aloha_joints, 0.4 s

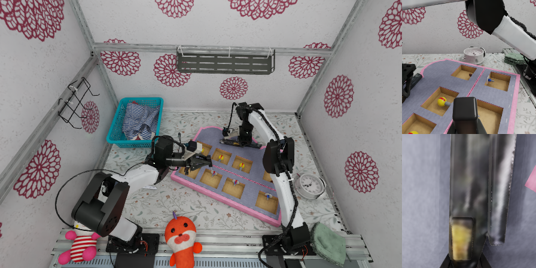R joints 15 148 140 -85 -2 -67, 466 -175 56, -2 0 -100, 99 -14 -2, 23. L joints -24 86 39 33 63 11, 263 20 209, 4 -99 -13, -100 -4 1, 15. Camera -147 49 876, 64 0 -77, 1 -100 1
[-0.417, 1.509, 0.689, 0.569, 1.097, 0.193, 0.17, 0.266, 2.574, 2.445, -1.479, -0.036, -1.170, 0.25]

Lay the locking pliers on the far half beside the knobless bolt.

[-0.417, 1.509, 0.689, 0.569, 1.097, 0.193, 0.00, 0.258, 2.470, 2.378, -1.501, -0.040, -1.038, 0.00]
